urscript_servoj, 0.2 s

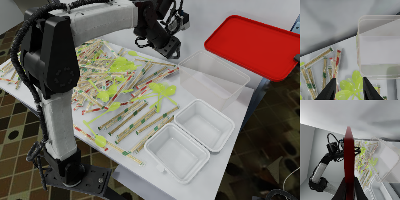R joints -22 65 32 20 -73 62, 307 -257 261, 61 79 -6, 18 -22 -96, 12. L joints -26 116 100 -44 10 12, 441 61 153, 36 -37 -85, -66 -75 4, 41. Camera -82 -5 583, 57 20 -80, 20 -97 -10
servoj([-0.3759, 1.1291, 0.5586, 0.3503, -1.2750, 1.0809]) # right
rq_move(223) # right
servoj([-0.4538, 2.0181, 1.7375, -0.7688, 0.1806, 0.2129]) # left
rq_move(143) # left

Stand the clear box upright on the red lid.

servoj([-0.4204, 1.1425, 0.5912, 0.2251, -1.3810, 1.2710]) # right
rq_move(255) # right
servoj([-0.5141, 2.0573, 1.7636, -0.7027, 0.1583, 0.1510]) # left
rq_move(145) # left
